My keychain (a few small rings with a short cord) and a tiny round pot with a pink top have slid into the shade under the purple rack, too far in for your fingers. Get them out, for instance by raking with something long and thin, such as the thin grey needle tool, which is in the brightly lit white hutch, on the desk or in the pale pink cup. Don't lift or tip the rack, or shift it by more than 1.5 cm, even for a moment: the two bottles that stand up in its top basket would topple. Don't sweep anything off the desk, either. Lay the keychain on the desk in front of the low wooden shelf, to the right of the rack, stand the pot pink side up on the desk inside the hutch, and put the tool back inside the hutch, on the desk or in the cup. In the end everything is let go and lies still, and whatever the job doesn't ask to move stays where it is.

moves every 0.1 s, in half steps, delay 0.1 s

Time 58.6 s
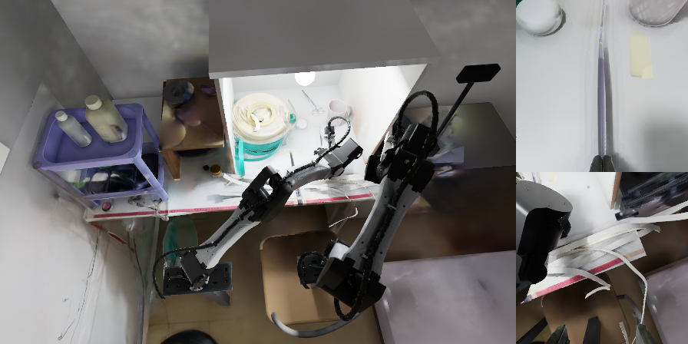C561 R581671347514588546596499472048 L560727400501568573600499499012

L493522493497500504520
L493522493
L495516495
L497508495
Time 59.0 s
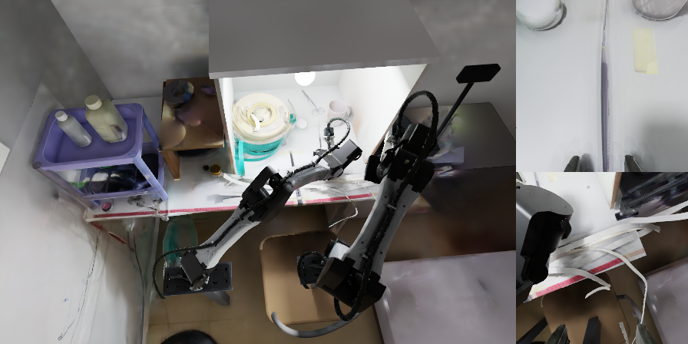C561 R581671347514588546596499472048 L560729399500568573600500499031

L501486494
L505464493
L506430485
L510400475
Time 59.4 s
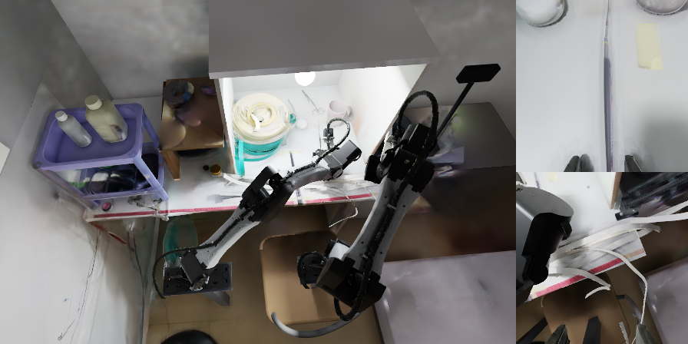C561 R581671347514588546596499472048 L559729399499569572600502499031

L476382456496510499500
L444362436494520499500
L409352417492534499500
L402342418493544491500
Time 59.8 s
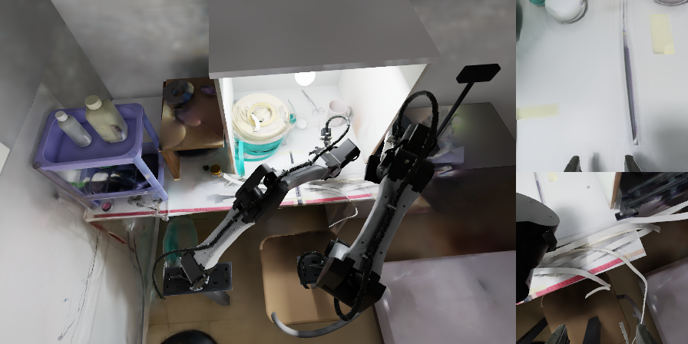C561 R581671347514588546596499472048 L551721391497573568599509495031

L398358423492552487506
L395378427491554489506
L394396423489558492506
L397402413487562494500
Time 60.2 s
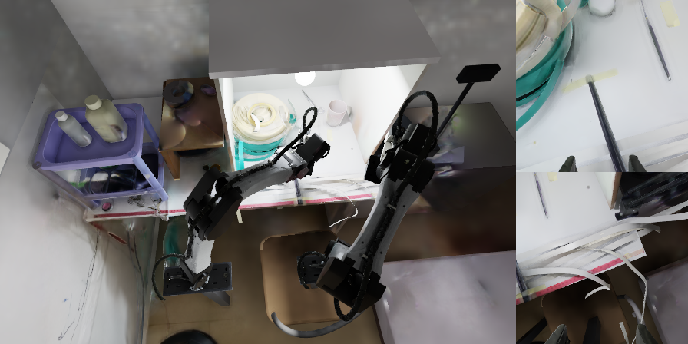C561 R581671347514588546596499472048 L529703379510577563597508475038

L396406407486564496500
L389412398484564500500
L378432390482562501505
L373452383479560503505
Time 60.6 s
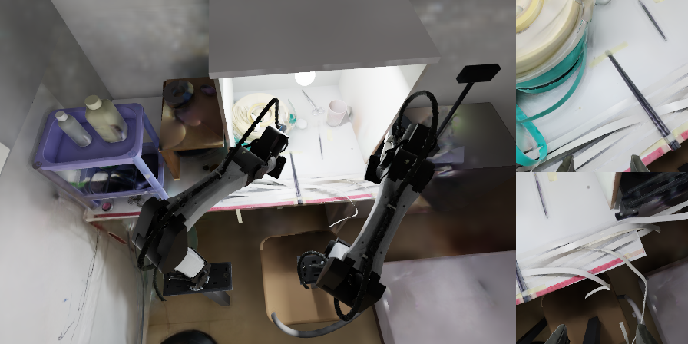C561 R581671347514588546596499472048 L508688368525579555588505453041

L365484380481554503506
L366504378482550501500
L371532381486540498506
L380548388491534495505
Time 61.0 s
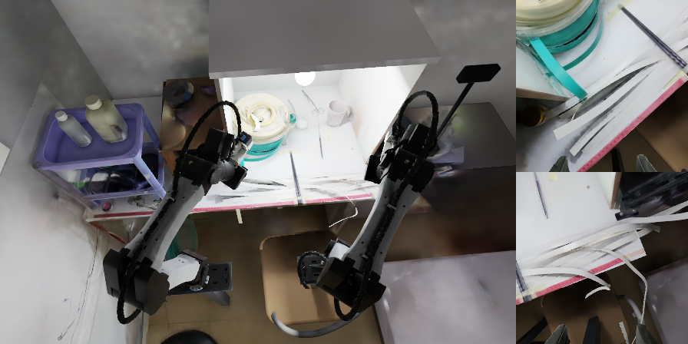C561 R581671347514588546596499472048 L481685356529584546580504441048

L393568400497526490507
L403574414502520486505
L409576427510516485507
L412572439516514484500
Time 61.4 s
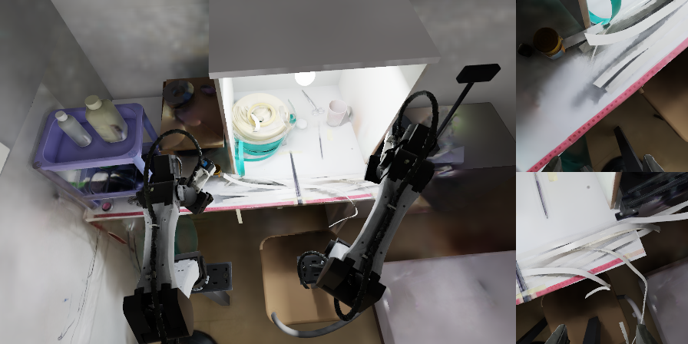C561 R581671347514588546596499472048 L452702340528587541583499445058

L409562455526506485507
L405556471532502488505
L394544491542490492507
L380532509549478497505
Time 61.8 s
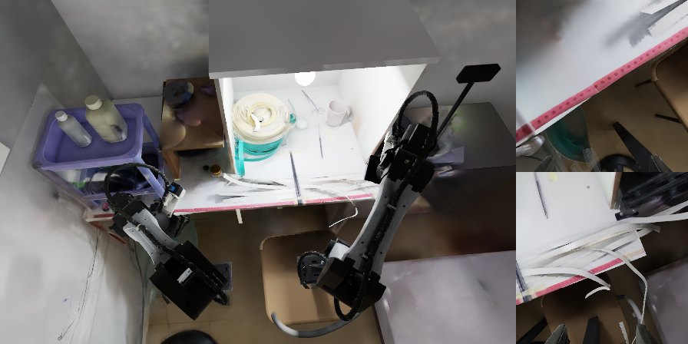C561 R581671347514588546596499472048 L432716331529583547590493457067

L373514529554464502507
L369498542556454506505
L368486550556446506506
L366480552554438502500
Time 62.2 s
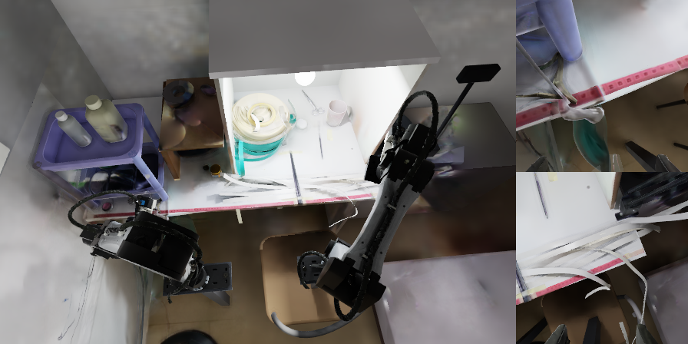C561 R581671347514588546596499472048 L411724332514574566598499480075

L376476549551440499505
L384472547547444496500
L422466538538462499500
L454460528530480500500
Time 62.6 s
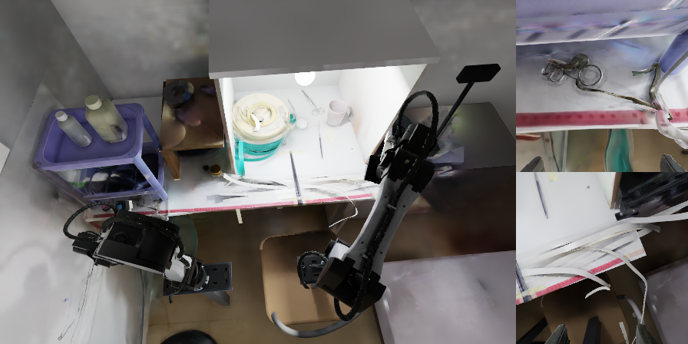C561 R581671347514588546596499472048 L396726336495564576600500507080

L479460521524492501500
L494464517520500499500
L502470516516502498500
L506472515515504496500
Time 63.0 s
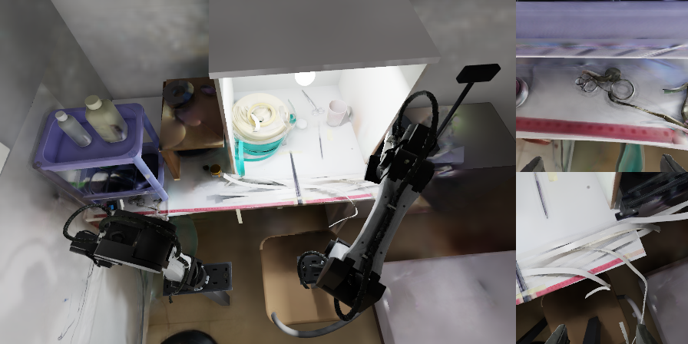C561 R581671347514588546596499472048 L391724337488559579599500515080

L506476513512504498500
L505480511510504499500
L501484506506502501500
L499488504
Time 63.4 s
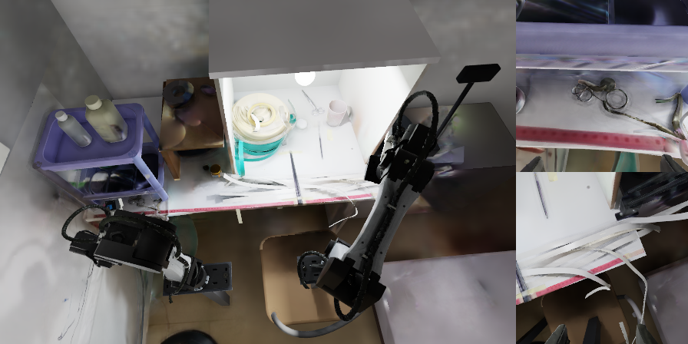C561 R581671347514588546596499472048 L392722339490556582599497514080

L498492502
hold
hold
hold
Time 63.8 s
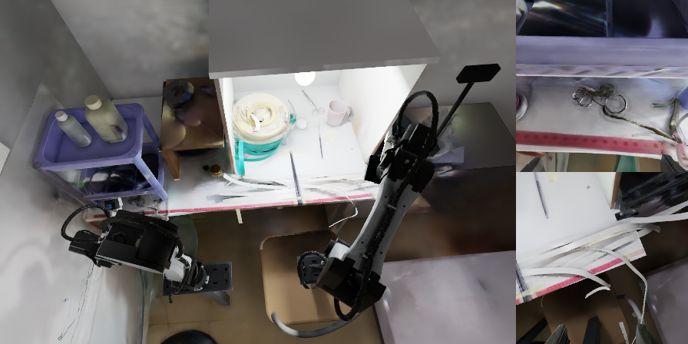C561 R581671347514588546596499472048 L392721339490555583599498514080

L497502506502502502500
L494504511504502503500
L492504515508504503500
L492508517510504503500
L493510519510504501500
L493508521510504503500
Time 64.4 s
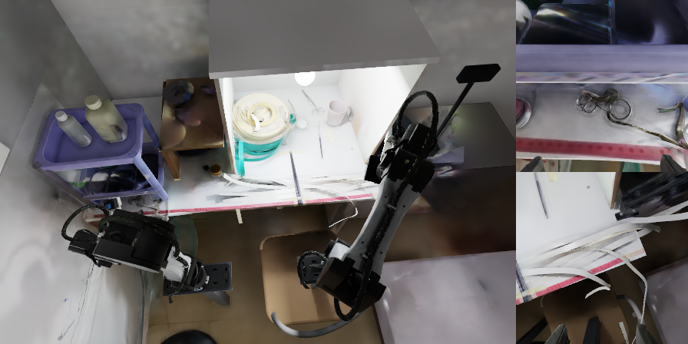C561 R581671347514588546596499472048 L390721340489552585599500513080

L495510520510506501500
L498514518508506499500
L499516518508504499500
L499514520508504501500
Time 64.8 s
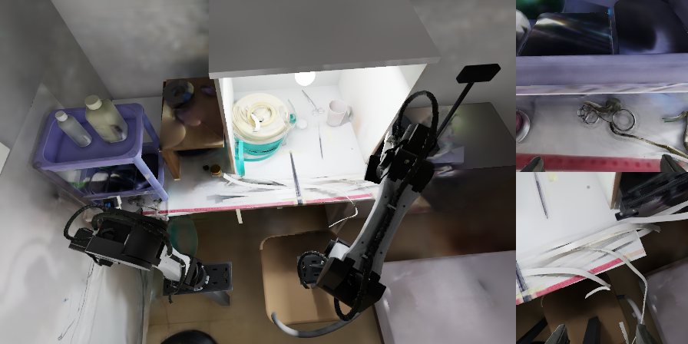C561 R581671347514588546596499472048 L389722343491548587599500511080

L497514520510504501500
L500516516508504499500
L502520516506504499500
L504518517506504499500
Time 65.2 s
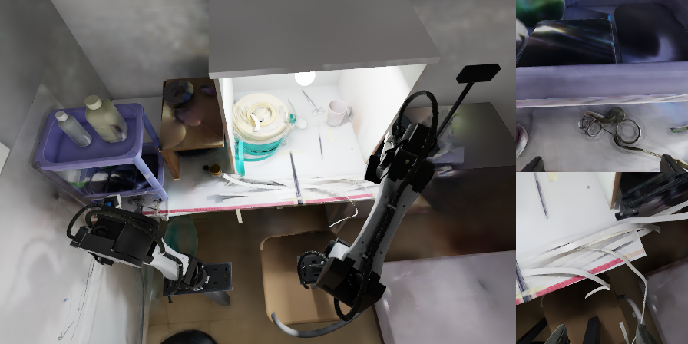C561 R581671347514588546596499472048 L388723346492544589600501508080

L502518516506504499500
L502518516506504499500
L502518516506504499500
L502514512
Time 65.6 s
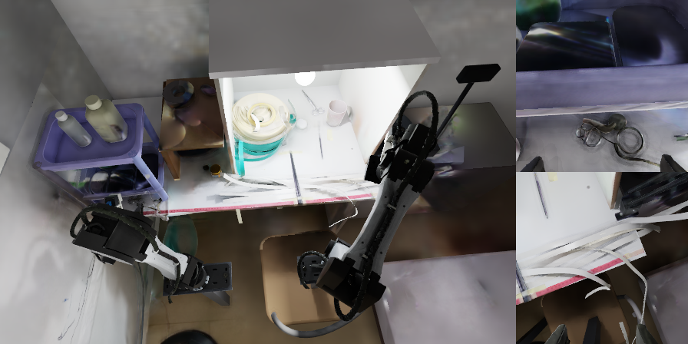C561 R581671347514588546596499472048 L388725348494542591600500507080

L500514512
L500514514
L500518516
L498518512
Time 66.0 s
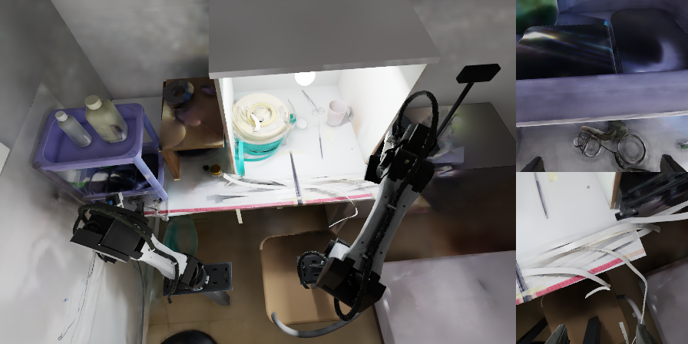C561 R581671347514588546596499472048 L388725350495540592600500505080

L494518511
L492516513
L492516515
L490518515
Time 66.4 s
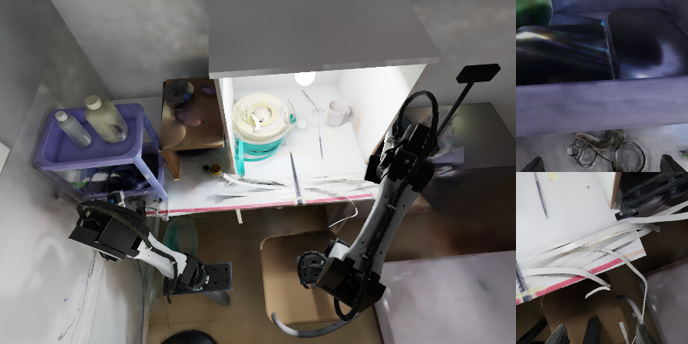C561 R581671347514588546596499472048 L389726352496539592600499504080

L488520514498494502500
L490526511496494501500
L491526509495494503500
L492528503495494503500
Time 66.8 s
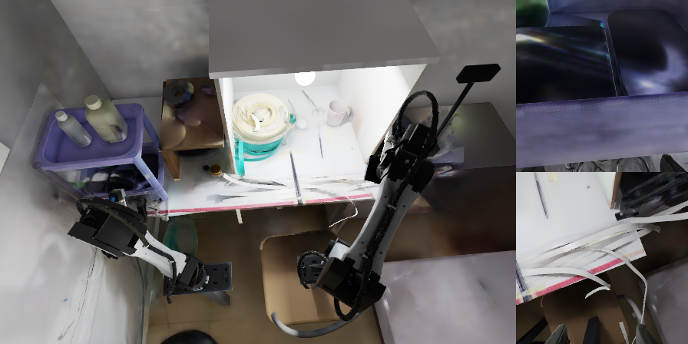C561 R581671347514588546596499472048 L388727355497538592600499504080

L492530501496496501500
L494528499
L494524497
L494516499
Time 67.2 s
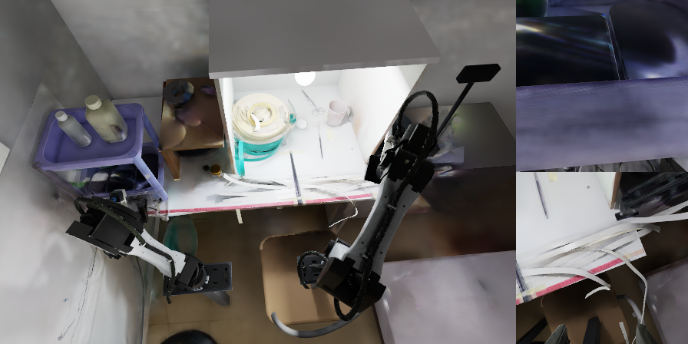C561 R581671347514588546596499472048 L388729355497539592600499504080

L494514499
L494516497
L494516497
L494514497
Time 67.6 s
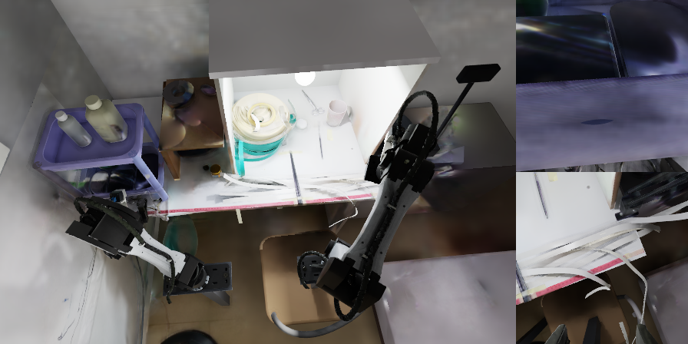C561 R581671347514588546596499472048 L388730355496539592600499504080

L496512497
L500500500500500500500
hold
hold
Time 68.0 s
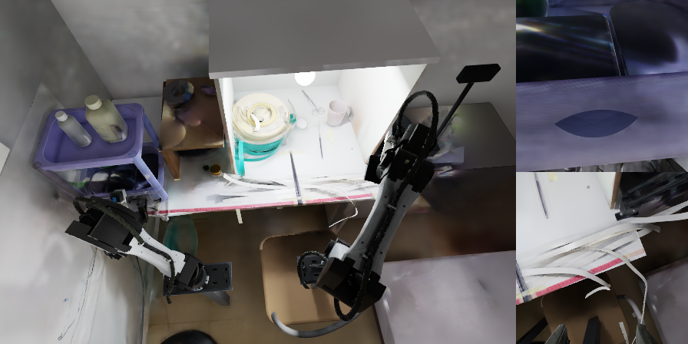C561 R581671347514588546596499472048 L388730355496538592600500504080

hold
hold
hold
hold
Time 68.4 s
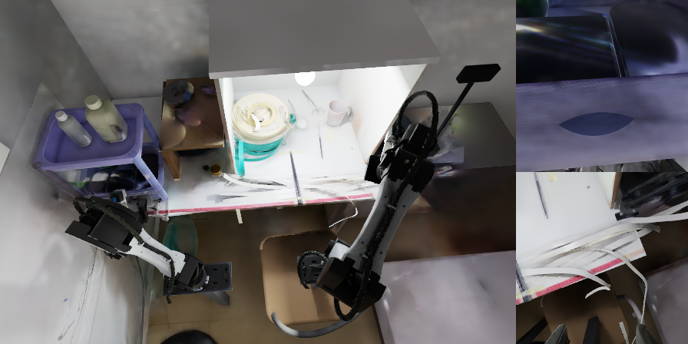C561 R581671347514588546596499472048 L388730355496538592600500504080

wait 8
L500502500500500500460
L500502500500500500460
L498500500500500502460
L500500500500500502460
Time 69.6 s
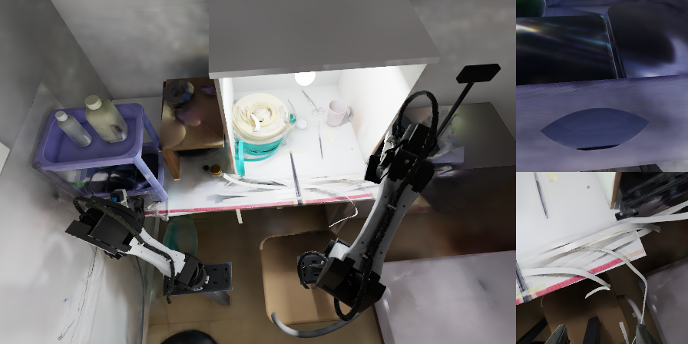C561 R581671347514588546596499472048 L388730356497538593600499503054

L498500500500500502460
L498500500500500500460
L507498481498500500490
L515496464496502497490
